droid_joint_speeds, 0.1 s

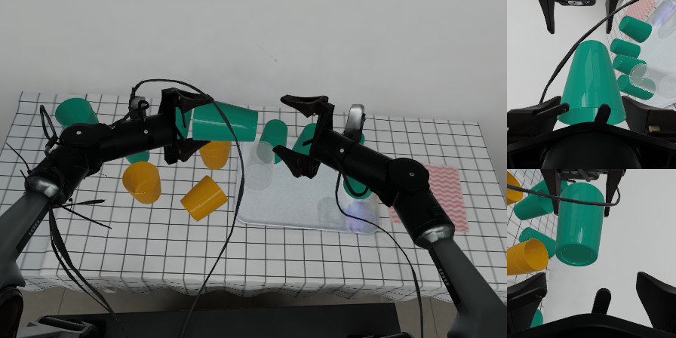R joints 13 78 -60 87 40 11, 364 -74 316, 57 78 -26, 42 -1 91, 99. L joints -14 85 -62 -86 45 -11, 382 78 291, 53 -79 -29, -43 4 -90, 80. Camera 5 10 838, 45 -5 -89, 4 -100 8

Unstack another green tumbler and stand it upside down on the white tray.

[0.05, 0.02, 0.01, 0.04, -0.04, -0.06, 0.00, -0.02, 0.00, 0.04, -0.10, -0.01, 0.07, 0.62]
